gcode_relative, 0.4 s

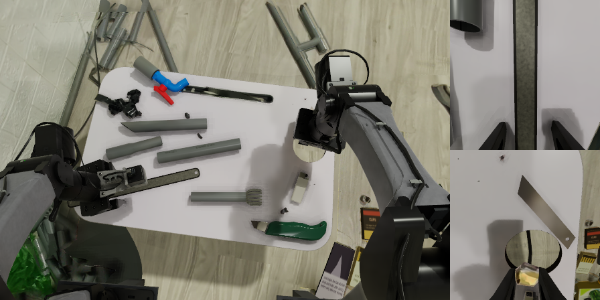R 379 -187 44, 8 0 -100, -18 -98 -1, 26. L 235 234 16, 7 -33 -94, -95 -30 3, 51. Camera 153 -6 759, 25 1 -97, 7 -100 0

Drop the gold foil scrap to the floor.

T1 G91 G1 X-2.9 Y-5.7 Z-21.1 A-0.2 B0.5 C-2.0 S0.0
T2 G91 G1 X-0.3 Y0.1 Z0.7 A0.0 B0.0 C0.0 S51.5
